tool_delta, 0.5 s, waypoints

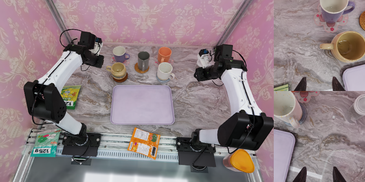R 331 635 459, -10 87 48, 98 -1 21, 38. L -220 644 554, 8 85 51, 96 7 -26, 39. Camera 841, 0 87 49, 100 0 0

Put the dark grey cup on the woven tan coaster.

R499500501500500500501 L456483470490498503501
